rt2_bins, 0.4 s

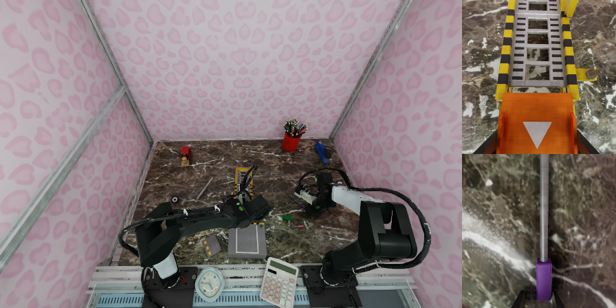R 256 -299 14, 12 10 -99, 65 -76 0, 26. L 233 15 91, 54 -7 -84, -5 -100 4, 65. Camera -122 59 876, 65 1 -76, -1 -100 -2

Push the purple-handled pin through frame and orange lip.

0 128 128 128 128 128 128 183 129 128 126 127 127 128 110
